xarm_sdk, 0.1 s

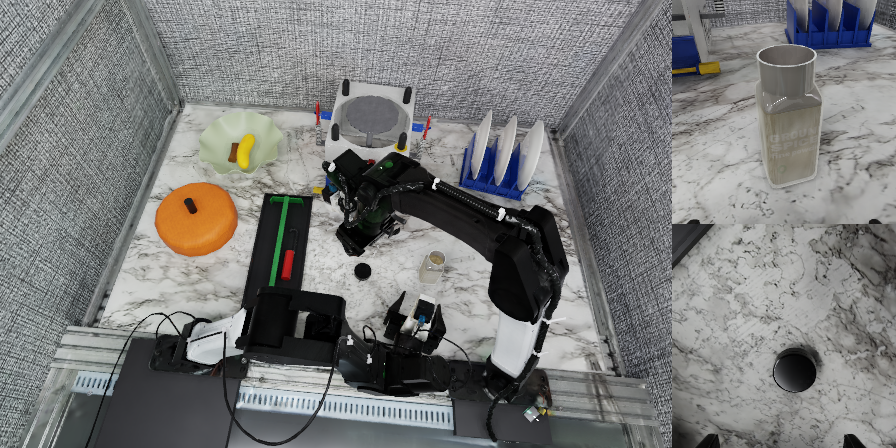R 241 -2 129, 2 13 -99, 76 -65 -7, 57. L 144 -143 57, 94 -29 -18, -29 -96 0, 74. Camera -161 22 871, 51 3 -86, 9 -100 1
right.set_servo_cartesian([241.0, -2.1, 129.0, -176.0, -6.6, 49.0])
right.set_gripper_position(514)
left.set_servo_cartesian([143.6, -143.0, 57.4, -178.7, -79.7, -18.4])
left.set_gripper_position(661)

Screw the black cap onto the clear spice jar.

right.set_servo_cartesian([233.3, -16.3, 109.4, -179.3, -1.0, 50.7])
right.set_gripper_position(517)
left.set_servo_cartesian([143.7, -142.9, 57.4, -178.4, -79.7, -18.6])
left.set_gripper_position(668)
